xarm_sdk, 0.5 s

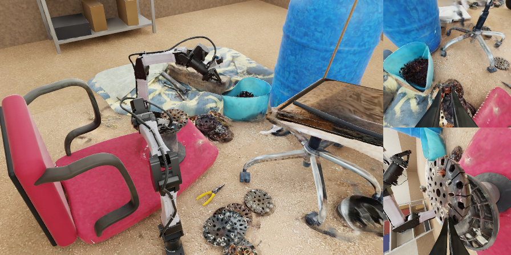R 59 5 326, 56 62 -55, -27 -49 -83, 0. L 422 237 360, 75 -34 -57, -43 -90 -3, 15. Camera -88 -1002 1112, 21 75 -63, 96 -27 0
right.set_servo_cartesian([58.6, 5.4, 326.2, -123.4, -6.0, -37.9])
right.set_gripper_position(0)
left.set_servo_cartesian([422.4, 237.1, 360.0, -176.8, -54.9, -28.2])
left.set_gripper_position(140)

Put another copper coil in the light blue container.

right.set_servo_cartesian([61.5, 4.4, 308.6, -125.9, -8.1, -37.6])
left.set_servo_cartesian([491.9, 286.1, 324.5, -176.7, -54.9, -14.6])
left.set_gripper_position(91)
